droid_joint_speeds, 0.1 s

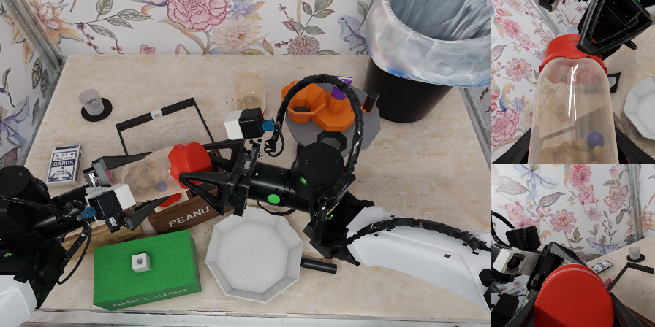R joints 45 95 48 52 -32 23, 264 90 260, 22 97 8, 92 -18 -34, 65. L joints 2 56 23 23 61 46, 262 165 223, 51 -86 -9, -71 -36 -61, 71. Camera 3 -1 710, 51 3 -86, 3 -100 -2

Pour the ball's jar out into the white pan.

[-0.12, 0.18, 0.16, 0.11, -0.47, -0.45, 0.43, 0.00, 0.00, 0.00, 0.00, 0.00, 0.00, 0.69]
